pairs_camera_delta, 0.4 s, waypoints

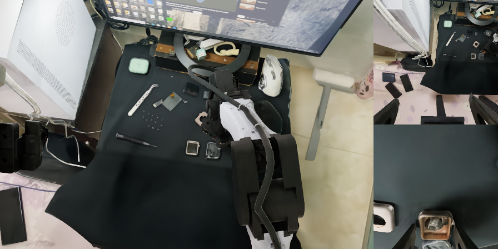R 92 29 964, 1 28 96, 84 52 -16, 45. L -262 11 530, 5 -19 98, 100 9 -3, 92. Camera 949, 0 -28 -96

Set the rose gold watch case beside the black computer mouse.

R: position x=-1 y=+2 z=-1 rotation rx=-0.4 ry=+0.0 rz=+0.0 grip=-15 | L: position x=+0 y=+0 z=+0 rotation rx=+0.1 ry=+0.0 rz=+0.0
